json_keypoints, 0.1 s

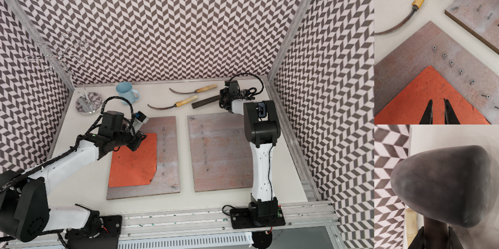R 613 -284 26, 78 -6 -62, -61 -24 -75, 24. L 327 129 121, 49 -49 -72, -70 -72 1, 14. Camera -97 -43 847, 54 -2 -84, -5 -100 -1
{"right": {"points": [518.9, -276.6, 100.2, 626.5, -278.2, 42.7, 599.4, -288.8, 9.3]}, "left": {"points": [268.8, 186.9, 207.7, 315.7, 116.6, 120.9, 339.1, 140.6, 120.6]}}

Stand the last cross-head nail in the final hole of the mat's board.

{"right": {"points": [519.0, -276.7, 100.1, 630.7, -277.0, 47.8, 595.6, -290.7, 4.4]}, "left": {"points": [268.8, 187.0, 207.7, 316.0, 116.9, 120.9, 338.7, 140.2, 120.6]}}
